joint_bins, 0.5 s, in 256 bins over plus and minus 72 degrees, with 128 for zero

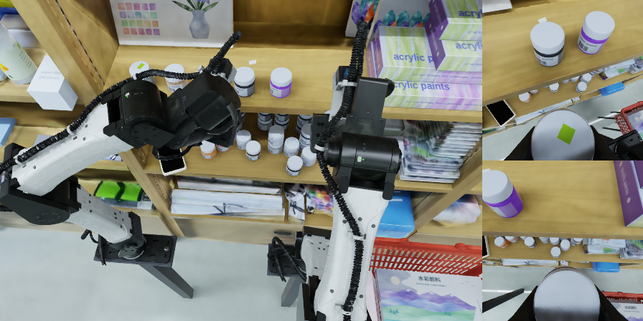R joints -5 51 88 -83 -5 -5, 180 -232 401, 70 3 -71, 4 -100 0, 47. L joints -70 79 101 -75 -31 -41, 188 -25 404, 66 -30 -69, -34 -94 8, 47. Camera -214 -112 946, 49 8 -87, 9 -100 -4

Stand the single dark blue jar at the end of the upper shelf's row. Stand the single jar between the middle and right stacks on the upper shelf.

138 155 158 126 131 132 8 150 143 157 120 134 140 5
